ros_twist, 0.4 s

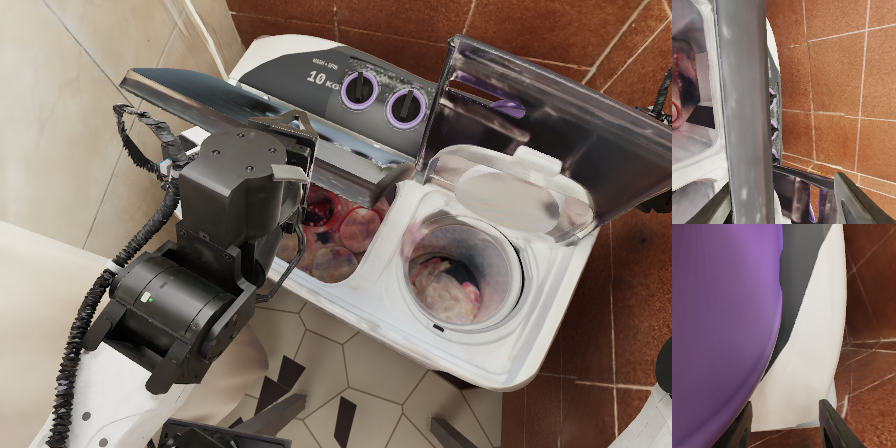R 492 -300 521, 24 45 -86, 90 -44 2, 47. L 399 135 700, 87 -2 -50, 49 -17 86, 63. Camera 186 25 1102, 29 11 -95, 15 -99 -7

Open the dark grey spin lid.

right_twist: {linear: {x: -0.001, y: 0.001, z: 0.000}, angular: {x: 0.01, y: 0.00, z: 0.01}}
right_gripper: {position: 0.046}
left_twist: {linear: {x: 0.002, y: -0.003, z: 0.000}, angular: {x: 0.00, y: 0.00, z: 0.00}}
left_gripper: {position: 0.061}
